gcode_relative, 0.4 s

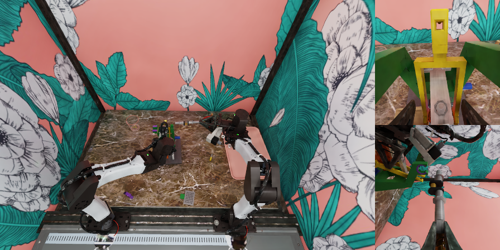R 387 -136 306, 18 98 1, -1 0 100, 10. L 373 55 177, 91 0 -42, -1 -100 -2, 61. Camera -122 -60 910, 63 -1 -78, 1 -100 2

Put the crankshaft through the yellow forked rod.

T1 G91 G1 X0.3 Y0.0 Z-0.6 A0.0 B0.0 C0.0 S0.0
T2 G91 G1 X7.5 Y-0.2 Z-2.9 A0.0 B-0.1 C0.0 S61.8
